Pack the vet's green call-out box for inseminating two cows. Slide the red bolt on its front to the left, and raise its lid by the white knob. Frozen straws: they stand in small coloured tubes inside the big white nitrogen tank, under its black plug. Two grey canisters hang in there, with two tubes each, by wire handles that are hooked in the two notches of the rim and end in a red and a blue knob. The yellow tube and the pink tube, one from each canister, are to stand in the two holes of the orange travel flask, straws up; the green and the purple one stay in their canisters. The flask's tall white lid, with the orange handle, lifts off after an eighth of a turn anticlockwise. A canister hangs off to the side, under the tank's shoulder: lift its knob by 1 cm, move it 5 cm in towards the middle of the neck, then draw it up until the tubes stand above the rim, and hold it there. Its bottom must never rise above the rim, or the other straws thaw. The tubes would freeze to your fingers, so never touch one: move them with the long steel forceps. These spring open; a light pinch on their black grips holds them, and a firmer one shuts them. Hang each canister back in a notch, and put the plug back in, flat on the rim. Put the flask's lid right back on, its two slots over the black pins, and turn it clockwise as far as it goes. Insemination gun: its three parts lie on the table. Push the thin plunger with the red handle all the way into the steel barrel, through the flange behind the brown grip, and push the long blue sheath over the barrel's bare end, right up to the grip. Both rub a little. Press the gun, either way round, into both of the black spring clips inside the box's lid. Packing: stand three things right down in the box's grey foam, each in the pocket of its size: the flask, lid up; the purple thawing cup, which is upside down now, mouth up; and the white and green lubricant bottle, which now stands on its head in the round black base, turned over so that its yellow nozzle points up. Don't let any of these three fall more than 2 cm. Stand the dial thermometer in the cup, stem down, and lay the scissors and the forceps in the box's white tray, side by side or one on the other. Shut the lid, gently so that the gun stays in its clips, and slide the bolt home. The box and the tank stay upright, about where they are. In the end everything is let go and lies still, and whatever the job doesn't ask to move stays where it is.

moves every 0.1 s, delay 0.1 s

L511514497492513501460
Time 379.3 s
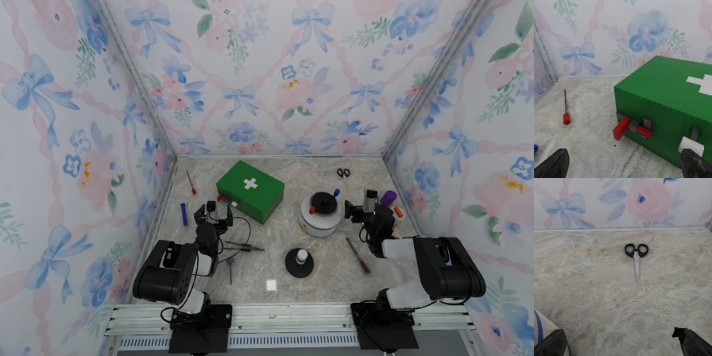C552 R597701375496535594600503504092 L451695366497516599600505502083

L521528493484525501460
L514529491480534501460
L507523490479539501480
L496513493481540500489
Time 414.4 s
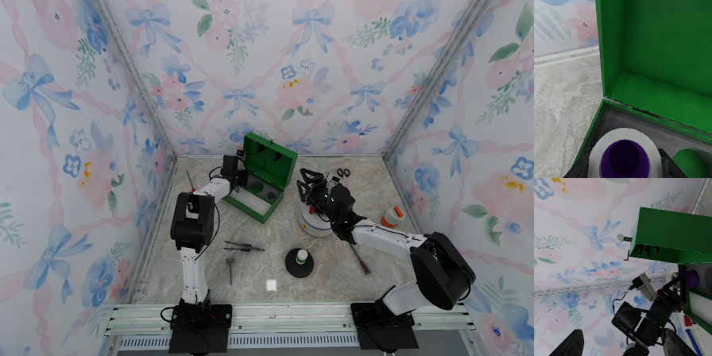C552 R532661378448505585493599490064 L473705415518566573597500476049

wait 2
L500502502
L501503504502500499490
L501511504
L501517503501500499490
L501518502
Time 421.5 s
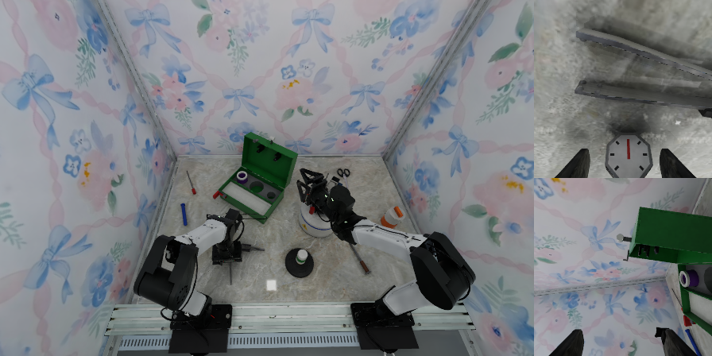C552 R532661378448505585493599490064 L466724318502599486599500511058

L503503504
L502503503
L502503503
L502503503
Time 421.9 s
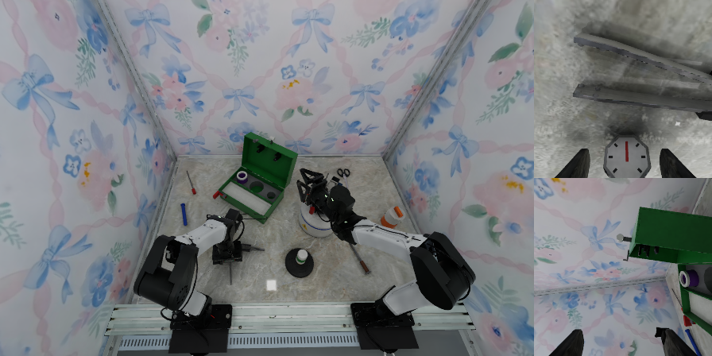C552 R532661378448505585493599490064 L466724318502599487599499511058

L501502502
L501501502
hold
hold
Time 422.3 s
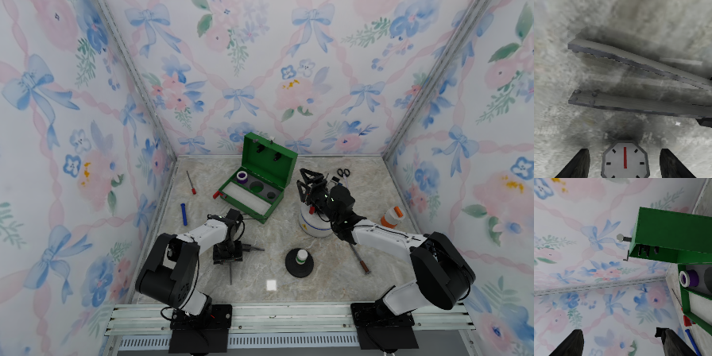C552 R532661378448505585493599490064 L466725319502599487599499511058

hold
hold
L500500500499500500465
L500500499500500500465
L500500498499500500481
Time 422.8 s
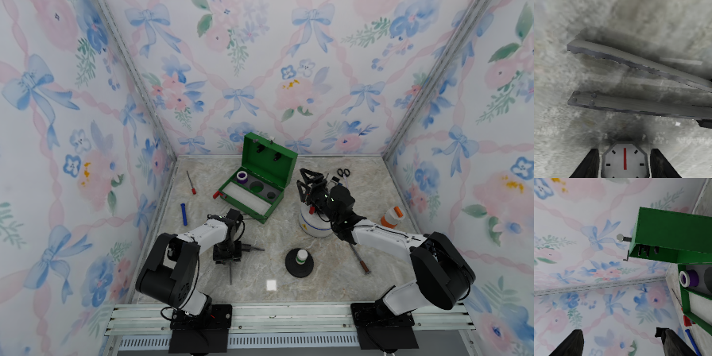C552 R532661378448505585493599490064 L466725318502599486599500511031

L499499497499500500493
L497493492496500501492
L495487486494500502492
L498474496498501501490
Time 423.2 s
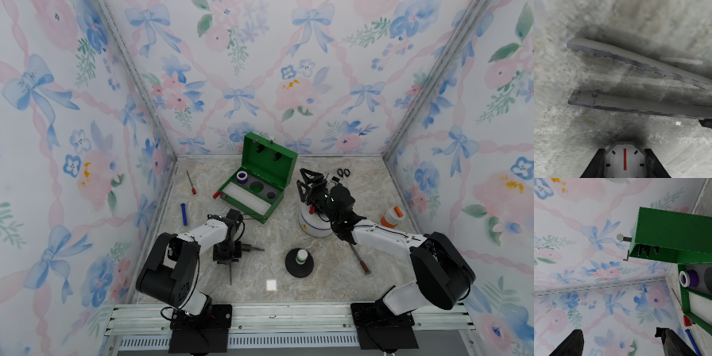C552 R532661378448505585493599490064 L466725317501599484599501511031

L501463509504502499490
L506457538516503495490
L507456559523503493490
L506459574529504492490
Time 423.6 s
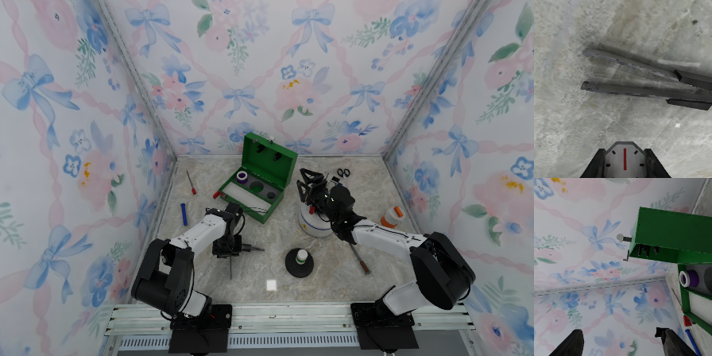C552 R532661378448505585493599490064 L468714326505600495600496509031

L504460585533504493490
L504458590536506494490
L506455594539508494490
L507453596541509496490
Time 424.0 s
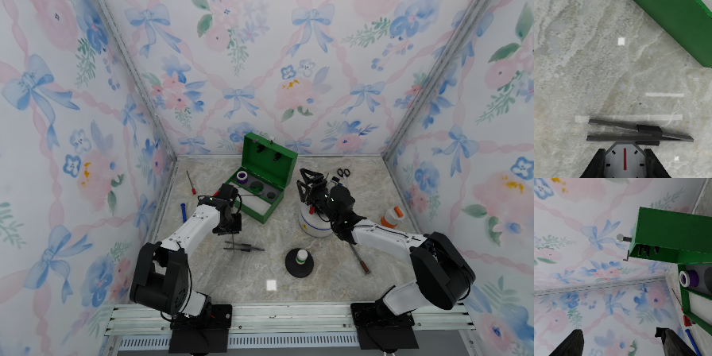C552 R532661378448505585493599490064 L469703350512596525599487503031

L508450597542509496490
L509445599545509497490
L510439601548509498490
L510435600550509499490
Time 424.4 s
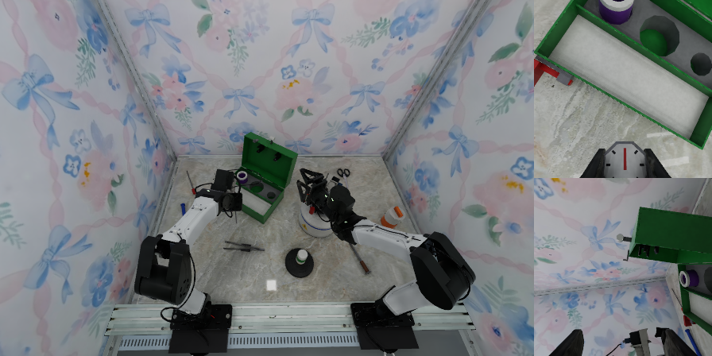C552 R532661378448505585493599490064 L470694375517582555599486490031

L510431599551509499490
L508433594550508499490
L507434588548507499490
L507444574542505499490
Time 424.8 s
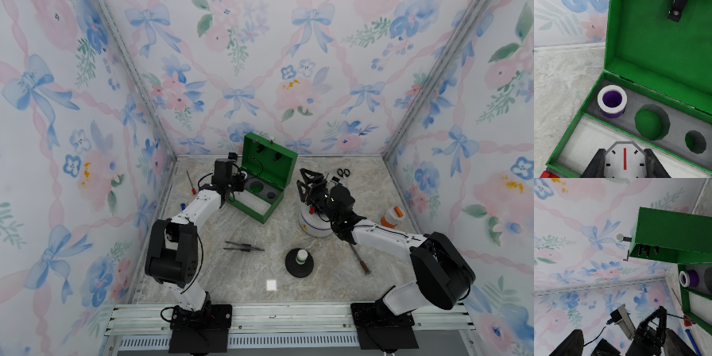C552 R532661378448505585493599490064 L472685401520557579598493480031

L507451562536504499490
L505465544529503499490
L503477531523502499490
L501489519516502499490
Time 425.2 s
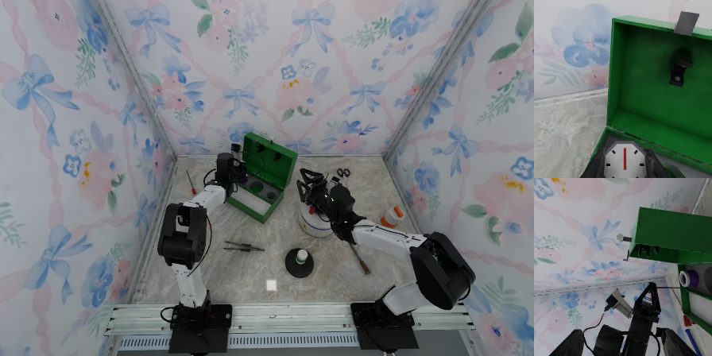C552 R532661378448505585493599490064 L474684415522540589597498477031

L499498511511502499490
L499496507509501499490
L498493505508501499490
L499487505508501499490
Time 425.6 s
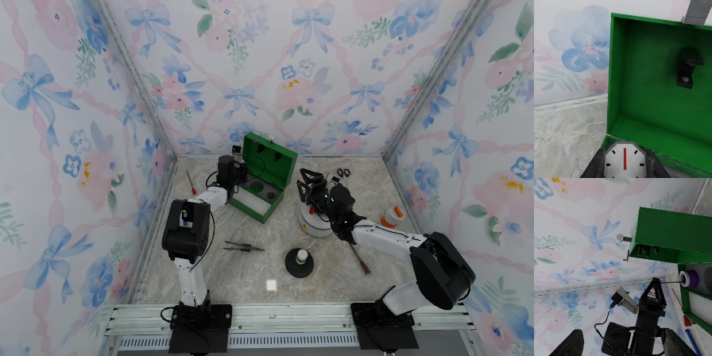C552 R532661378448505585493599490064 L474688416522538590597499476031

L499484505509501499490
L499485505508501499490
L499486504508501499490
L499487504507501499490
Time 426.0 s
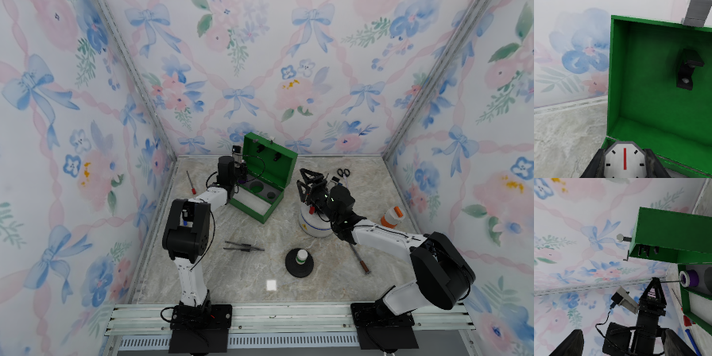C552 R532661378448505585493599490064 L474686417523536591597499476031

L499490503505501499490
L500492502504501499490
L500495501
hold
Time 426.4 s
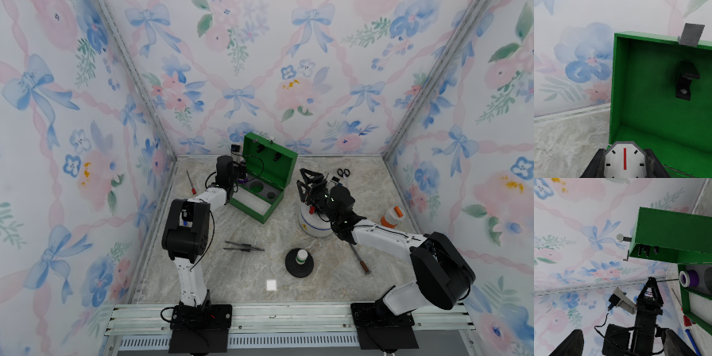C552 R532661378448505585493599490064 L474683417524531592597500475031

hold
hold
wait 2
R501515486501494483496 L500506499498500501490
R501529473502488466500 L500510499496500501490
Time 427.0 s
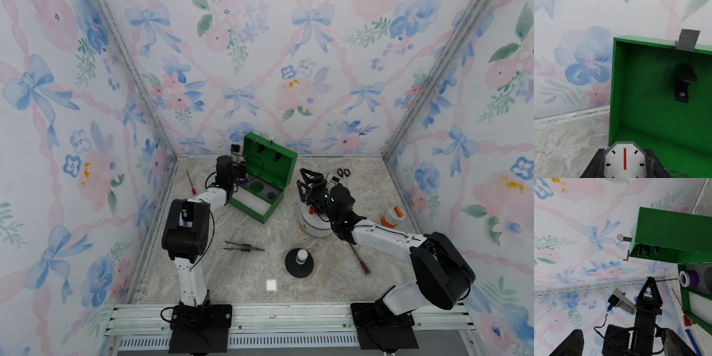C552 R532662378447505585495599491063 L474683417524531592597500475031

R507537450507481449500 L499514500495500501490
R513534432512475440500 L499519500494500501490
R516532421517468438500 L499524502496500501490
R515536417518463437500 L499526503
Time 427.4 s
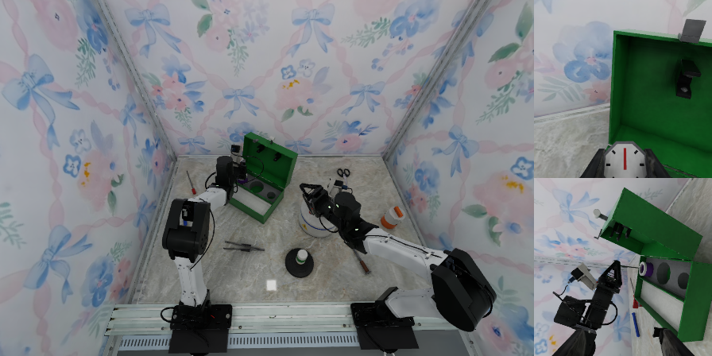C552 R536669358438527574549587509061 L473688418524533591597499475031

R516546417518459437500 L500532502
R516554416518457437500 L500535501
R519555416518454439500 L500534500499500501490
R521553417519452442500 L500529500499500501490
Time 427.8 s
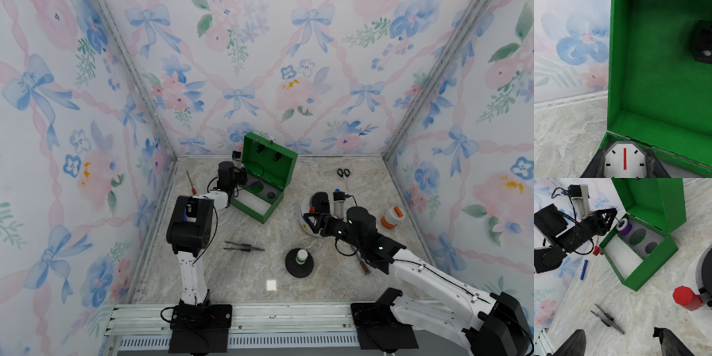C552 R540678335433550555574544550061 L473700417523537590597499475031

R520542428518455450500 L500517501
R518534437517458458500 L500508501501500500490
R507527458514469471500 L500502502501500500514
R497519476512478482500 L500500501500500500514
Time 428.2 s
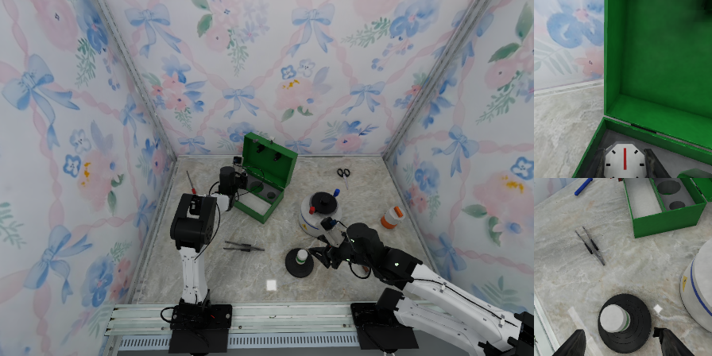C552 R542685318435564539559510580061 L473703417523538590597500475033

R494524490507487489500 L500500498499500500510
R495532497502493491500 L499501495
R498527499500497493500 L497490487
R499514500500499496500 L495479480
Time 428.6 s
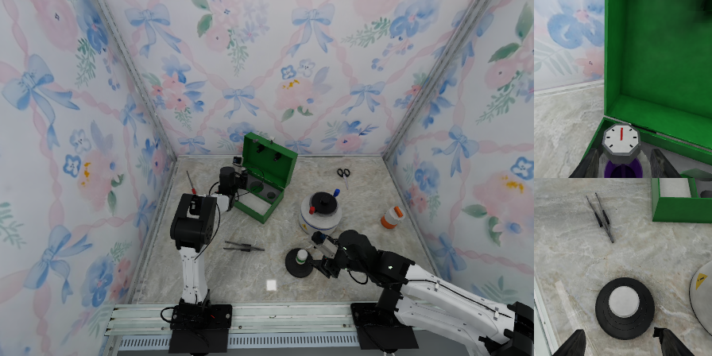C552 R541694315439571534550502587061 L473705416523539589597499475043

L495467481
L496458487503500499500
L498469493
L499487494
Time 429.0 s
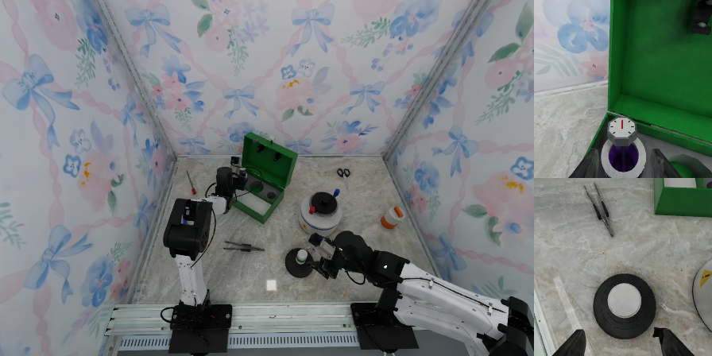C552 R540694315439571535550501587061 L472694412524535591597500475043

L499501494497500501500
L499502495497500501500
L499500496
L500498497
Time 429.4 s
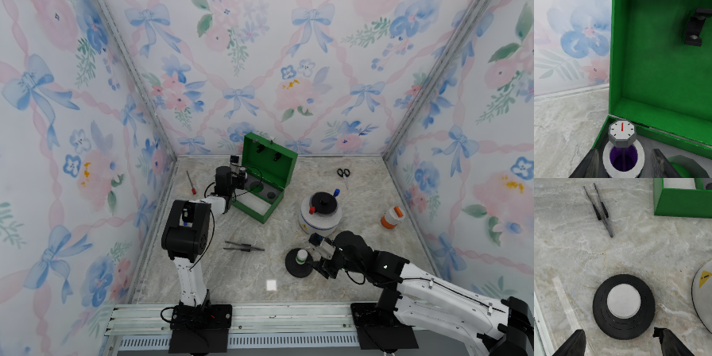C552 R540694315439571535550500587061 L472695411524536590597500475043

L499497497
L500496498
L500494499
L500496500
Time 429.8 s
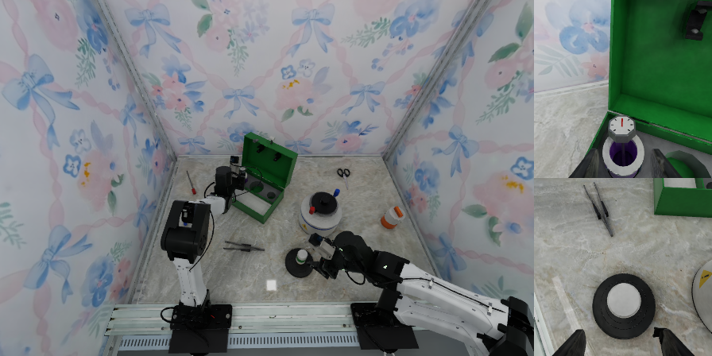C552 R540694315439571535550500587061 L472695410523538590597500475043

hold
hold
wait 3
R493499505502500503500
R486497510504500505500
